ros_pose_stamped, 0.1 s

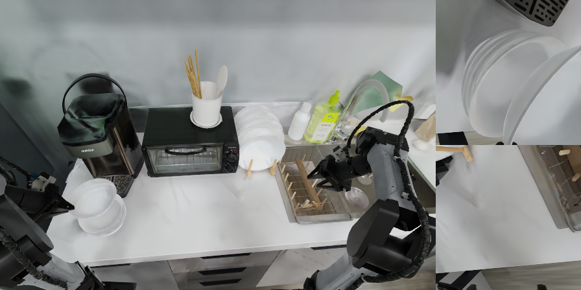R 309 -339 210, 21 46 -86, -37 -78 -51, 42. L 205 421 153, 28 -44 -85, 47 -71 52, 5. Camera -113 -20 813, 68 0 -73, 3 -100 3
right_pose: {position: {x: 0.3087, y: -0.3391, z: 0.2098}, orientation: {x: -0.941, y: 0.211, z: -0.053, w: 0.258}}
right_gripper: {position: 0.0416}
left_pose: {position: {x: 0.2053, y: 0.4215, z: 0.1534}, orientation: {x: 0.922, y: 0.275, z: 0.074, w: 0.262}}
left_gripper: {position: 0.0049}

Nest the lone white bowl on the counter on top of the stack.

right_pose: {position: {x: 0.3088, y: -0.3390, z: 0.2101}, orientation: {x: -0.942, y: 0.210, z: -0.054, w: 0.258}}
right_gripper: {position: 0.0428}
left_pose: {position: {x: 0.2013, y: 0.4160, z: 0.1249}, orientation: {x: 0.918, y: 0.266, z: 0.089, w: 0.280}}
left_gripper: {position: 0.0000}
